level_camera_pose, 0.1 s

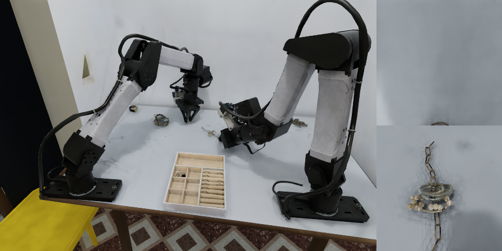R 125 453 703, -42 58 70, 86 1 51, 3. L 0 450 847, -7 99 8, 81 1 58, 18. Camera 467, 0 49 87, 100 0 0
R531613426458558570586501551003 L500612462493599508581501558018

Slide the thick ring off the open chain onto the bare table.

R531613425457558569585501552000 L499612461492599509581501559014
